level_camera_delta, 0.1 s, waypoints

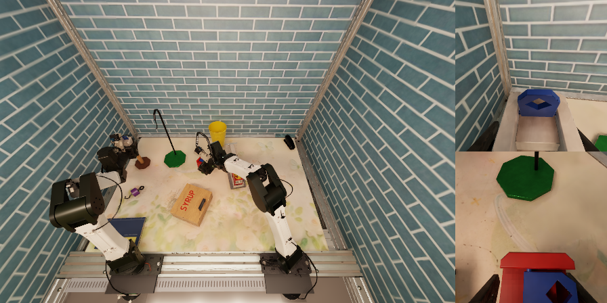R -134 726 509, -63 69 36, 50 2 86, 69. L -526 621 571, -13 14 98, 99 0 13, 68. Camera 801, 1 77 64, 100 -1 0

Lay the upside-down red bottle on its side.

R496505506502501499499 L500502500500502500501
